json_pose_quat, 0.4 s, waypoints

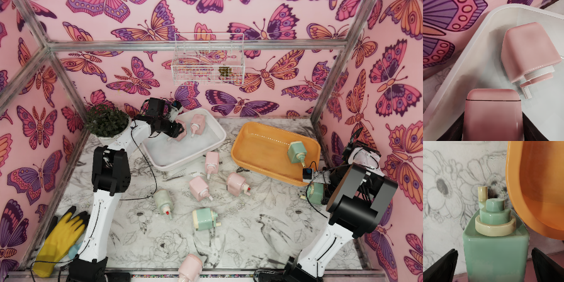R 294 -476 63, 3 14 -99, 96 -28 -1, 87. L 622 104 70, 55 -42 -72, -60 -80 1, 56. Camera -132 -60 879, 64 1 -77, 0 -100 -1
{"right": {"position": [0.294, -0.476, 0.063], "rotation": [0.046, -0.798, -0.598, -0.054], "gripper": 0.087}, "left": {"position": [0.622, 0.104, 0.070], "rotation": [0.122, 0.881, -0.291, 0.352], "gripper": 0.056}}

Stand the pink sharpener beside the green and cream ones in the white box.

{"right": {"position": [0.293, -0.476, 0.061], "rotation": [0.048, -0.799, -0.597, -0.053], "gripper": 0.088}, "left": {"position": [0.621, 0.104, 0.068], "rotation": [0.121, 0.882, -0.290, 0.351], "gripper": 0.015}}
